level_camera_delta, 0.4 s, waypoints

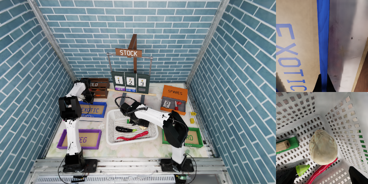R 30 790 378, 26 94 20, 93 -19 -30, 90. L -402 860 598, 1 100 0, 5 0 100, 6. Camera 893, 0 76 64, 100 -1 0

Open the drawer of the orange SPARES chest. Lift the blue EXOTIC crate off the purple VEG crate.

R501500500500501501501 L500500501499500500520
